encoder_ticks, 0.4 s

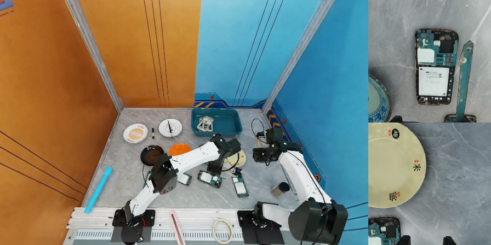R joints -6 69 58 -58 -2 -7, 262 -325 144, 35 0 -94, 2 -100 1, 27. L joints -63 128 124 -83 2 48, 197 -93 118, 1 -4 -100, -93 36 -3, 47. Camera -125 64 874, 65 0 -76, 1 -100 0
1977,2838,2703,1391,2022,1972,27,1330,3509,3457,1104,2065,2598,47

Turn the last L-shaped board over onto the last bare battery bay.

1979,2839,2702,1374,2023,1983,27,1331,3523,3465,1067,2056,2613,40
